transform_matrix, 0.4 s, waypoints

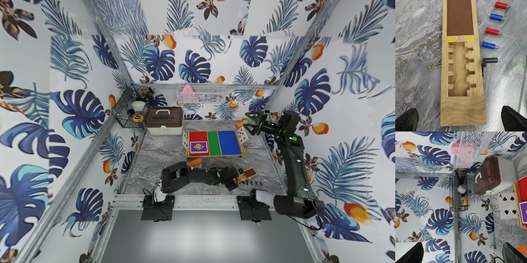R 329 -206 445, 59 79 -15, -2 -17 -99, 83. L 134 -184 68, 24 -60 -76, -94 -35 -2, 90. Camera -122 62 899, 63 0 -78, 0 -100 1
right matrix: 0.805 -0.022 0.593 0.329 -0.588 -0.168 0.791 -0.206 0.082 -0.986 -0.148 0.445; gripper: 0.083
left matrix: 0.250 -0.938 0.240 0.134 -0.718 -0.346 -0.604 -0.184 0.650 -0.022 -0.760 0.068; gripper: 0.090

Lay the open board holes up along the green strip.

right matrix: 0.804 -0.027 0.593 0.329 -0.589 -0.168 0.791 -0.206 0.078 -0.986 -0.150 0.444; gripper: 0.084
left matrix: 0.263 -0.935 0.237 0.141 -0.710 -0.354 -0.609 -0.215 0.653 -0.008 -0.757 0.017
